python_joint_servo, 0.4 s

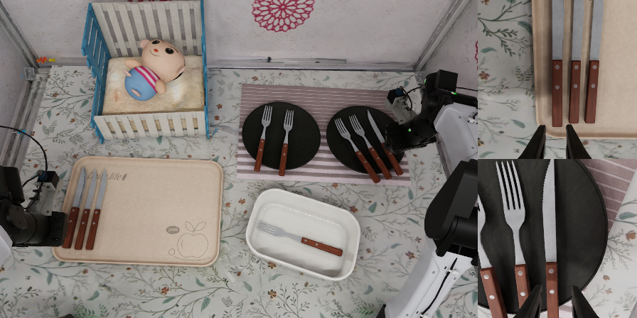R joints -16 125 102 -55 -5 -29, 456 -416 62, 23 3 -97, 23 -97 2, 32. L joints 20 73 44 -48 5 21, 230 370 74, 25 0 -97, -4 -100 -1, 22. Camera 5 0 858, 45 -3 -89, -1 -100 3
right.servo_j([-0.279, 2.184, 1.778, -0.961, -0.088, -0.498])
right.gripper.move(0.032)
left.servo_j([0.343, 1.269, 0.761, -0.837, 0.088, 0.360])
left.gripper.move(0.022)

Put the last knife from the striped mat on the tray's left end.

right.servo_j([-0.282, 2.211, 1.732, -0.913, -0.112, -0.515])
right.gripper.move(0.033)
left.servo_j([0.343, 1.250, 0.837, -0.943, 0.090, 0.359])
left.gripper.move(0.021)
